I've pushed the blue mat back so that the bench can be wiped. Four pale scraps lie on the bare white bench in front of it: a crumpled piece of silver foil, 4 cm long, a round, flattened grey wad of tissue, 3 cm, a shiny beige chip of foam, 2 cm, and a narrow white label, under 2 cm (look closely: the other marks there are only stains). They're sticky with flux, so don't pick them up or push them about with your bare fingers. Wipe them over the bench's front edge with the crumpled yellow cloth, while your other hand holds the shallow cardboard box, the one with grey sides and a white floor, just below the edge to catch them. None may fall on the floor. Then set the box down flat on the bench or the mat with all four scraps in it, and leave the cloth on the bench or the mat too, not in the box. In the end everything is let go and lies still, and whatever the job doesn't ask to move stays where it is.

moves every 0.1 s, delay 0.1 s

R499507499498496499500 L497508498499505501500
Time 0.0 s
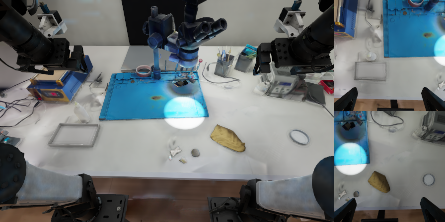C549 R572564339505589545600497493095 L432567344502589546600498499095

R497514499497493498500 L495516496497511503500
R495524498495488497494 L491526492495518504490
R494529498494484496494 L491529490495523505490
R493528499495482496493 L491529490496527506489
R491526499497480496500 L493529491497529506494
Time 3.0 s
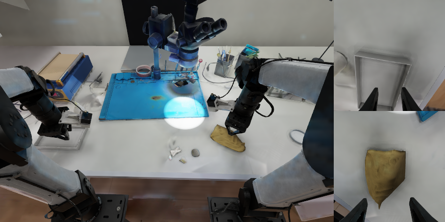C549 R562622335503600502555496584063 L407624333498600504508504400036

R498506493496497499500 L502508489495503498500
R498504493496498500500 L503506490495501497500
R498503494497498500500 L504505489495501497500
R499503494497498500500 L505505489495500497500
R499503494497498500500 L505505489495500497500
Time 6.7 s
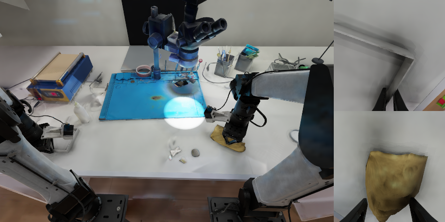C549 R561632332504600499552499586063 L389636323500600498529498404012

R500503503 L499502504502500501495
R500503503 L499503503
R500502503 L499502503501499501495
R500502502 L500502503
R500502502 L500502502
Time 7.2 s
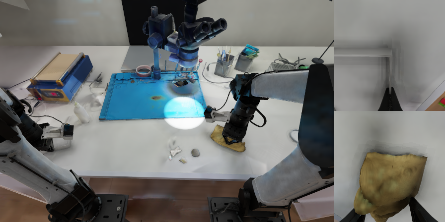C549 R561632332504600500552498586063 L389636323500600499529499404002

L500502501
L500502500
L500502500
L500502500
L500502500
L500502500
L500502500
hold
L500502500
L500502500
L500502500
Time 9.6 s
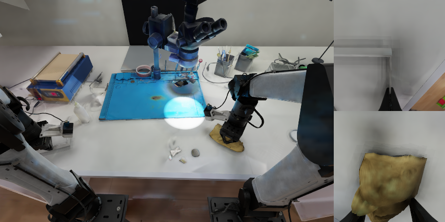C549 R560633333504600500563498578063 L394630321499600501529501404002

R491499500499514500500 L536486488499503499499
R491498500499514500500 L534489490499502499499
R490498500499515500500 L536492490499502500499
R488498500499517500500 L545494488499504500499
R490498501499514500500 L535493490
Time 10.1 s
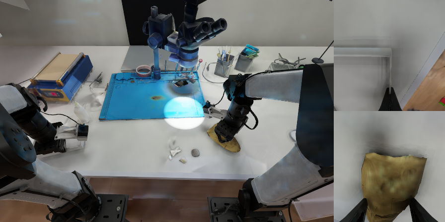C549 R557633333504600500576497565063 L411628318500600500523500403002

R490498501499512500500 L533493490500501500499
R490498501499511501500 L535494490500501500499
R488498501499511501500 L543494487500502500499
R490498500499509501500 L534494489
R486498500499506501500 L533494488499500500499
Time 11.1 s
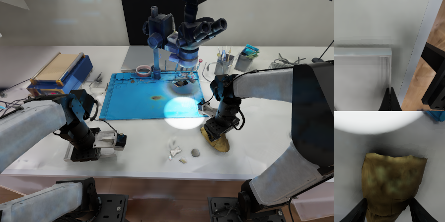C549 R548633334504600499585497552063 L442627311500600500510500401002

R477498501 L540496487500499501499
R481498501500502501500 L530496490
R482498502 L528496491500495501499
R482498502 L531496491501496501499
R480498503500502501500 L540496490501499500499
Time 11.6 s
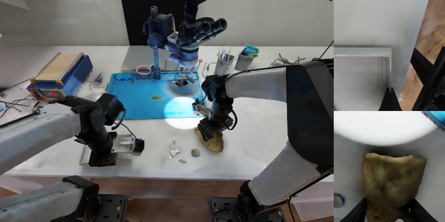C549 R543633334505600498586497551063 L455628307499600498506499400002

R482498503 L531494496502497500499
R488498502 L533493500503496499499
R492498502 L539490503505496498499
R494498502 L548490501505500497499
R494497502 L539490503505498497499
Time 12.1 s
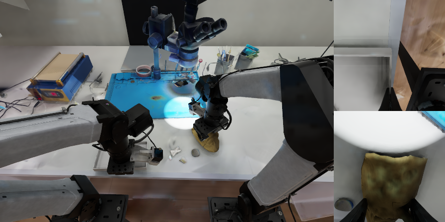C549 R540633334505600498587497549063 L470628301495600496501496400002

R494497502 L539491501505498496499
R494497502 L541491497504499496499
R494497502 L548491494504501496499
R496498502 L540491497504500496499
R497498502 L538491492504499496499
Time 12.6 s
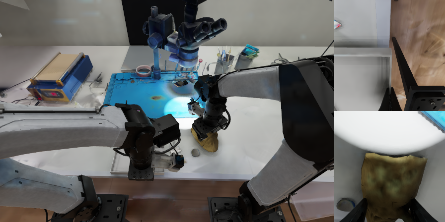C549 R539633334504600498587497550063 L482629297495600498498498400002

R499498502 L538491486503499496499
R499498502 L542491479503500496499
R500498502 L535491485503499496499
R501499502 L530491481502497496499
R501499502 L526491474502497496499
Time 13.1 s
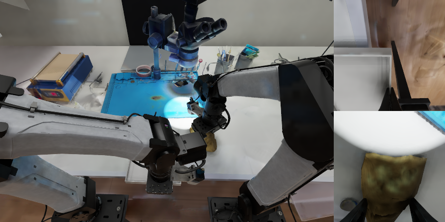C549 R538633334503600498587499550063 L493629289495600499496499400002

R502499501 L528491466502498496499
R502499501 L524491473502498496499
R501499501 L523493474502496496499
R501499501 L522496470501496496499
R501499501 L522497468501497496499
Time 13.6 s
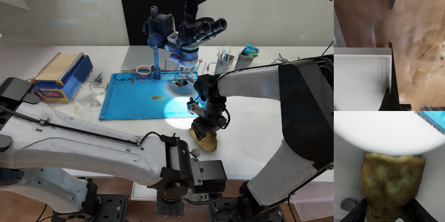C549 R538633334503600497587499550063 L499629274495600500496500400002

L520509477501497496499
L517517488501496495499
L514516495501497496499
L509517498501499496499
L509515499501500496499
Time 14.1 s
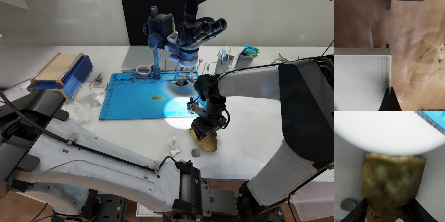C549 R538633334503600498587499550063 L502637270496600500499500400002

L508515500501501496499
L508513500501501497499
L508509500501501497499
L508505503501501497499
L507502505501501497499
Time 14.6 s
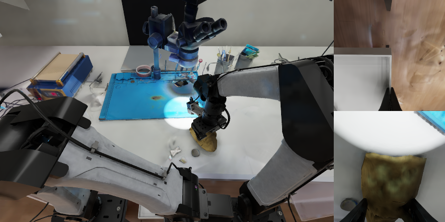C549 R538633334503600498587499550063 L502642270496600500499500400002

L506501508501501497499
L505501510
L504500510
L504499507501503499499
L503498504501503499499
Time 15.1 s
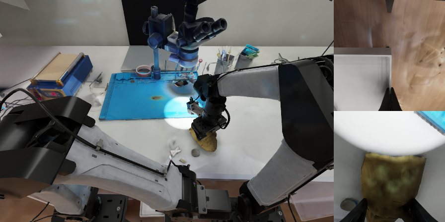C549 R538633334503600498587499550063 L503643272498600500500500400002

L503498503501503499499
L504498503
L504498503
L503497503
L503498502
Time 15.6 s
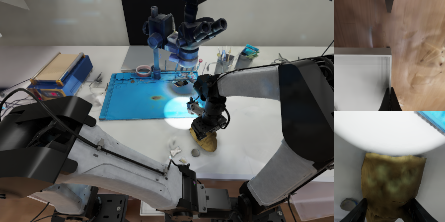C549 R538633334503600498587499550063 L503643272498600500498500400002

L503498501
L503498500
L503498500
L503498500
L503498500
L503498500
L502498500
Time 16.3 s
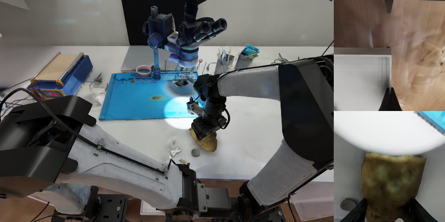C549 R538633334503600498587499550063 L504643272498600500498500400002

hold
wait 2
R500499500 L500499501500501500499
R500498500 L500499501500502500499
R498498499
R495498497
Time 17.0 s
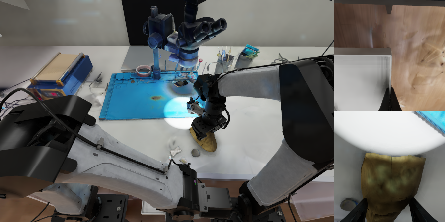C549 R538633334503600498587498550063 L504643272499600500497500400002

R493499495
R494499495
R497500496
R499501496
R500501497
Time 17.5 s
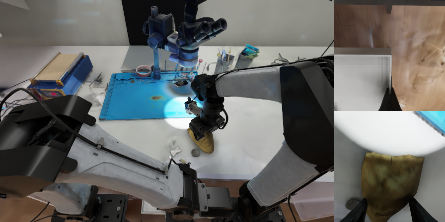C549 R536632334503600499587498550063 L504643272498600500496500400002

R500501497
R500501497
R500501497
R500501497
R500501497
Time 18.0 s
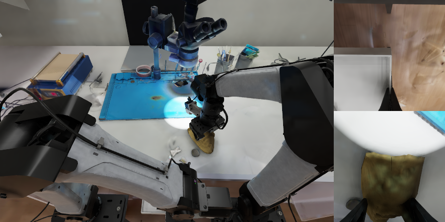C549 R536632334503600499587498550063 L504643273498600500496500400002

R500501498
hold
hold
hold
hold
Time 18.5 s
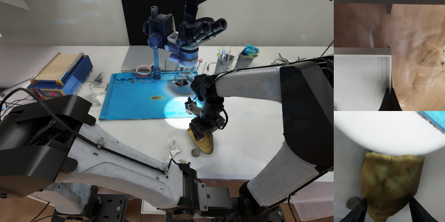C549 R536632333503600498587498550063 L504643273498600500496500400002

hold
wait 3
R490501491
R480501484
R470501478499499500500
R467500479
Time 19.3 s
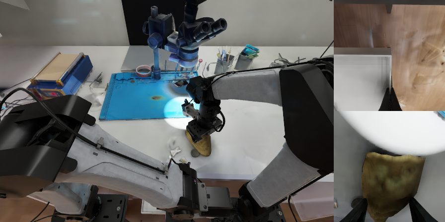C549 R530632329504600498585497552063 L504643273498600500496500400002

R470500483500496500500
R473501487500492501500
R476501491500486501500
R478500495500482501500
R478500496500478501500
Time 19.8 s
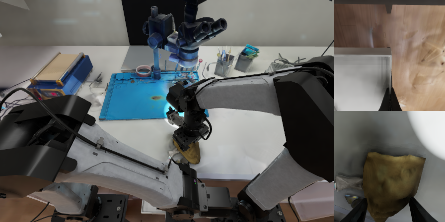C549 R520632323504600499577497563063 L504643273498600500496500400002

R477500498500475501500
R477501498500474500500
R478502497499473500500
R479502495499473500500
R481501494499473500500
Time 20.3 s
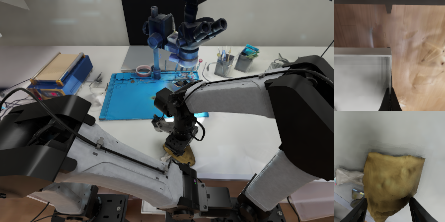C549 R512632320504600500554498584063 L504643273498600500496500400002

R481501492499473500500
R482501491500472500500
R482502488499472500500
R483502486499472500500
R485502478499476500500
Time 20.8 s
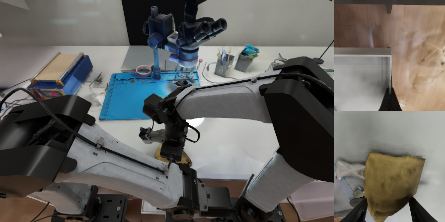C549 R506632315504600501523498597063 L504643273498600500496500400002

R488502470499480500500
R493502466499487500500
R497501467500494501500
R499500480
R499501491
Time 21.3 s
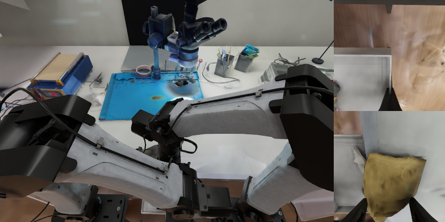C549 R503632302504600502504498600063 L504643273498600500496500400002

R502501512
R506501526
R514501536
R517501540
R512501531499497500500
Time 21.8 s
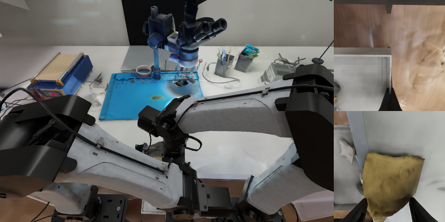C549 R508632310504600502510498599063 L504643273498600500496500400002

R511501526499495500500
R511501522500495500500
R512501521500496501500
R511502519500497501500
R508502516500497501500
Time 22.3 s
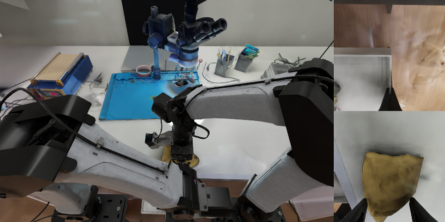C549 R514632318504600501508498600063 L504643273498600500496500400002

R506502513
R505501512
R505502511
R505502512
R505501512
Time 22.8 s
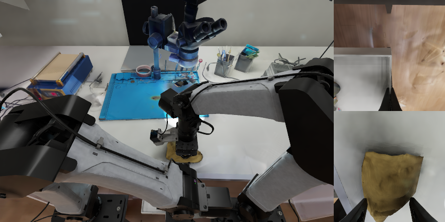C549 R517632321504600501507498600063 L504643273498600500496500400002

R504502511
R502502509
R499501507
R498501506
R498502506
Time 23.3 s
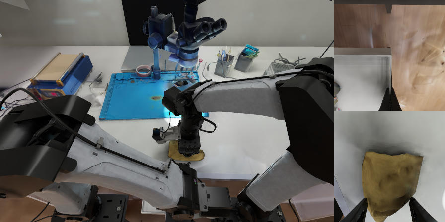C549 R519632322504600501506498600063 L504643273498600500496500400002

R498501507
R498501506
R498501504
R498501502
hold
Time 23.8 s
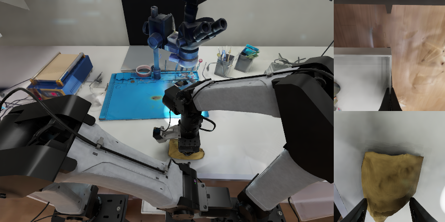C549 R519632323504600501506499600063 L504643273498600500496500400002

hold
hold
hold
hold
R500487500499500500509 L500491494
R500474500499500500509 L499482488
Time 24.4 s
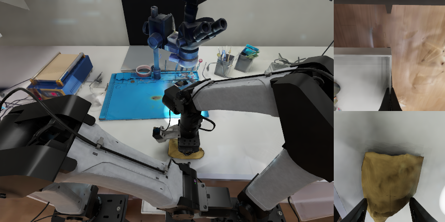C549 R518632324503600502506498600066 L504643273498600500496500400002

R511464501500500500514 L499465490
R525460497499500499509 L497454493
R540464494498500498505 L485462508
R545468494498499498500 L472476520500500504499
R541476493497497498500 L465491524500500507499
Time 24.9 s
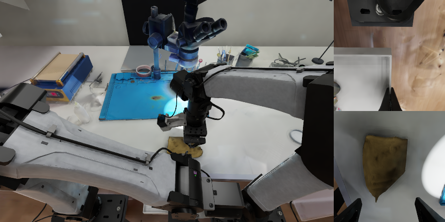C549 R526619327502600503509496599079 L506627273505600500497500400002

R538479492497496498500 L461501528500501508499
R536479493498495498500 L461506528500503507499
R534479494499496499500 L463508528500504506499
R528481494499496499500 L465507529500505504499
R522484493499496499500 L467507530500505504499
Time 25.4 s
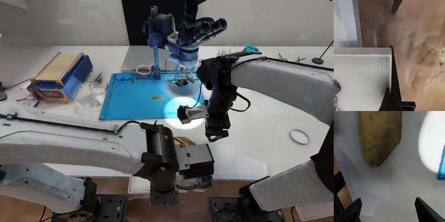C549 R540613328502600502510498599079 L494625286502600500501500400002

R517487492499496499500 L468507528499505504499
R512490492499496499500 L467507528499506504499
R507492492499497499500 L467507528499507503499
R503494493 L468507526499507503499
R502494493 L471511522499507503499
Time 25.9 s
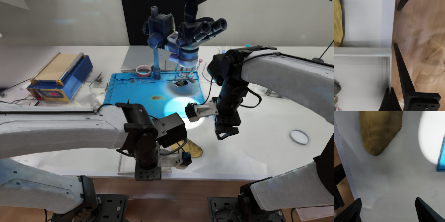C549 R544611328503600501507499600079 L483626301502600501503501400002

R502495493 L474515519498508503499
R502495494 L482522511498507503499
R502495495 L491527505499507502499
R501496496 L497528499499506501499
R501498498 L499525498499504501499
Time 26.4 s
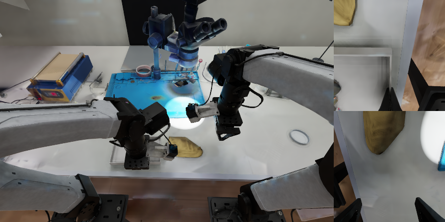C549 R544610326503600501506499600079 L476632307499600501498501400002

L501517499499503500499
L501512500
L500510498499502501521
L498509496498501502521
L497509495497501502515
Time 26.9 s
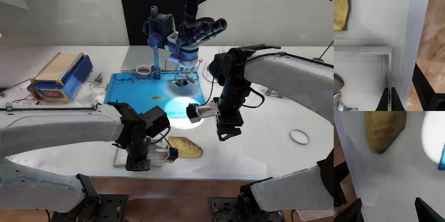C549 R544610326503600500506499600079 L477633308501600503497503400021

L496509495497501502500
L496508495497501502500
L498505496
L500490498
L501477499
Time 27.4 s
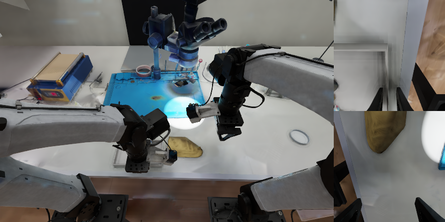C549 R544610326503600501506499600079 L476635306498600500496500400022

L499462498
L498452499
L495459497
L489465494
L487471492497500502500
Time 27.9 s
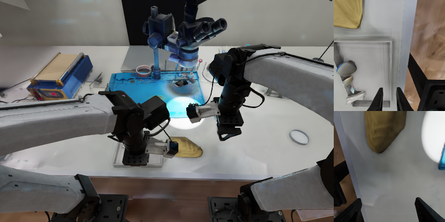C549 R544610326503600501506499600079 L476623307500600502495502400022

L488472493
L491473494
L492477495
L495482496
L496484497
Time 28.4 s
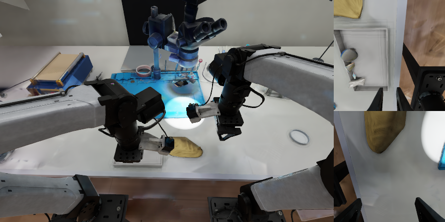C549 R544610326503600501506499600079 L473615306498600500495500400022

L497484497
L497483498
L497482498
L497483498
L498485498
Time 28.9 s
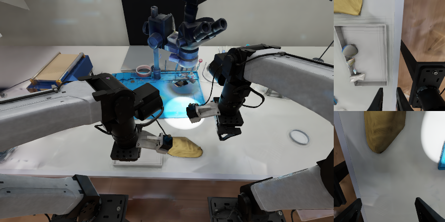C549 R544610326503600501506499600079 L472612306498600500495500400022

L498488499
L499490499
L500491499
L501491499
L501491500
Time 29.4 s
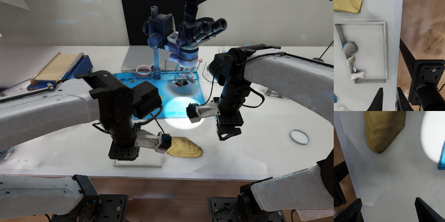C549 R544610326503600501506499600079 L471611306497600500495499400022

L501493500
L500496499
hold
hold
hold
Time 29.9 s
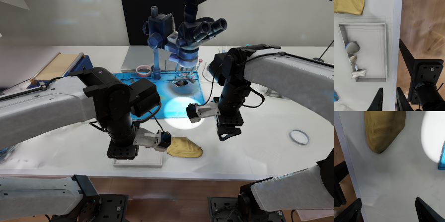C549 R544610326503600501506499600079 L471610305499600500495500400022

hold
hold
hold
hold
hold
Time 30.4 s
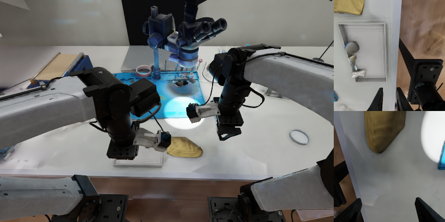C549 R544610326503600501506499600079 L471609305499600500495500400022

hold
hold
hold
hold
hold
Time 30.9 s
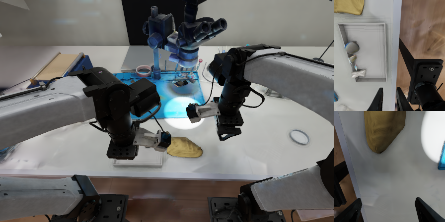C549 R544610326503600501506499600079 L471609305499600500495500400022

hold
hold
hold
hold
hold
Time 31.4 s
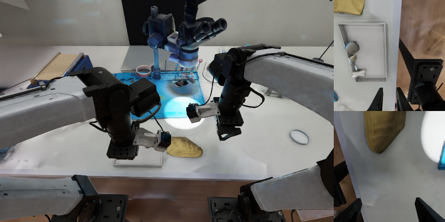C549 R544610326503600501506499600079 L471609305499600500495500400022

done
